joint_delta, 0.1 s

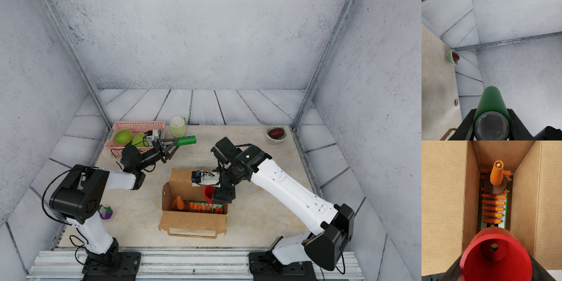R joints 43 79 80 -72 -17 -44, 178 -71 231, 2 42 -91, 100 -1 2, 62. L joints -14 102 41 72 43 -91, 397 84 247, 52 -84 14, -17 6 98, 35. Camera -145 -56 875, 66 0 -75, 0 -100 1

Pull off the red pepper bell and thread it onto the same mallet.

R500497489512500502494 L500500500500500500495
